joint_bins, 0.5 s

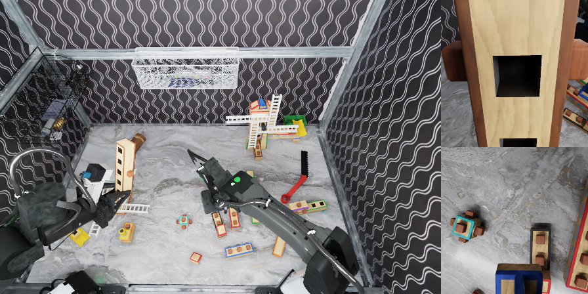R joints 44 84 73 -55 1 26, 252 -74 174, 30 26 -92, 31 -94 -17, 5. L joints -29 42 62 -46 1 1, 205 157 340, 73 -53 -43, -58 -81 1, 32. Camera -101 -108 914, 62 1 -79, 1 -100 -1

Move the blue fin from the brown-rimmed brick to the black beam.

131 146 124 121 138 127 0 126 128 128 128 127 128 0
